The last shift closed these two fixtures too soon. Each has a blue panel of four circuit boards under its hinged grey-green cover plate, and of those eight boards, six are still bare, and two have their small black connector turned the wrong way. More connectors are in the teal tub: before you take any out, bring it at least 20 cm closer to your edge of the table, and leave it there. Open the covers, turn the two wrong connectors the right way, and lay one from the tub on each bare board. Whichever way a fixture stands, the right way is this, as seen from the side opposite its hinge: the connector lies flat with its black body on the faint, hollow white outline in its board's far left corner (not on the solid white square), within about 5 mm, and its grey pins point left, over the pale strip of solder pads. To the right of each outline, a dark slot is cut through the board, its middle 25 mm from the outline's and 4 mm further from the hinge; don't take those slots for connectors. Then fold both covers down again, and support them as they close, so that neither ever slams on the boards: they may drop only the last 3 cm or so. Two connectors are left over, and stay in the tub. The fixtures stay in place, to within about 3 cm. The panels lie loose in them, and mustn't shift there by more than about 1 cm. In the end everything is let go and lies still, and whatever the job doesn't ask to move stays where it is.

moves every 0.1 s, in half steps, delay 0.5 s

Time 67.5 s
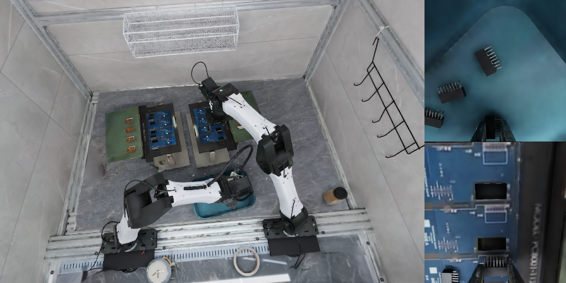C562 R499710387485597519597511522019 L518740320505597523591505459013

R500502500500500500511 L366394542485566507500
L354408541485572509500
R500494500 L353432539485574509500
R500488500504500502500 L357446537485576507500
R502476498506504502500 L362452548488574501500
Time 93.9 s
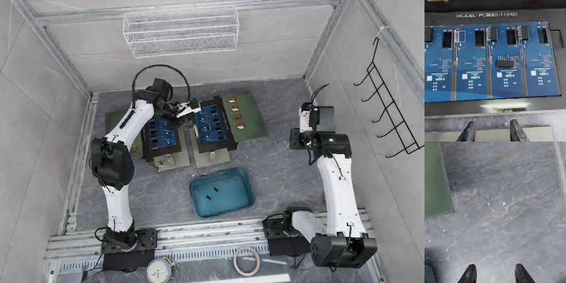C562 R570682354491584554599511501032 L489700381562577515523501403031

L510516507
L508510507
L508508505
L508508503
L506508502
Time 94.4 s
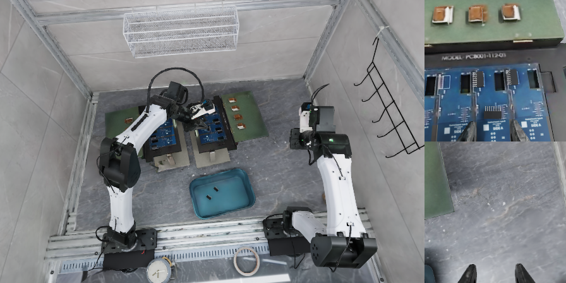C562 R570682354491584554599511501032 L498702380566573515523499403031

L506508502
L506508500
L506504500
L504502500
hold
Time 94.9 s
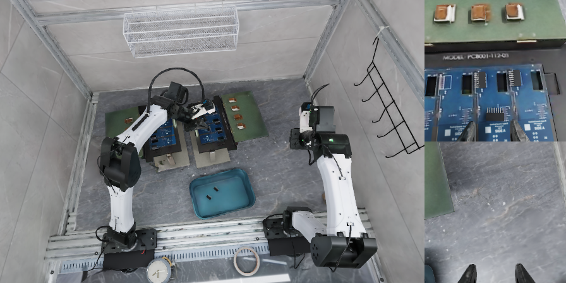C562 R570682354491584554599511501032 L498702381566573516524499403031

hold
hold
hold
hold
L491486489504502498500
